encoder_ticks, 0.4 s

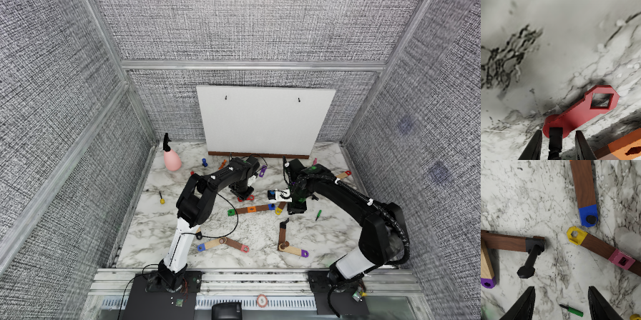R joints 27 92 72 -66 -7 -58, 257 -152 113, 2 13 -99, 100 -9 1, 52. L joints -35 128 101 -62 0 2, 351 54 27, 1 0 -100, -62 -78 -1, 32. Camera -124 59 886, 64 0 -77, 0 -100 0
2353,3095,2867,1297,1973,1387,52,1644,3508,3203,1339,2051,2074,32

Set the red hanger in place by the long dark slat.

2353,3095,2867,1297,1973,1387,52,1645,3507,3196,1339,2047,2075,31
